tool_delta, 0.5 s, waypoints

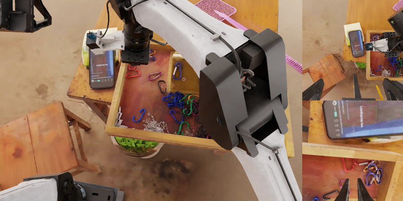R -86 490 334, -21 97 9, 4 -8 100, 15. L -236 248 261, 7 87 48, 99 -1 -13, 95. Camera 554, -7 92 40, 100 8 0

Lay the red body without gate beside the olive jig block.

R498491519506499497499
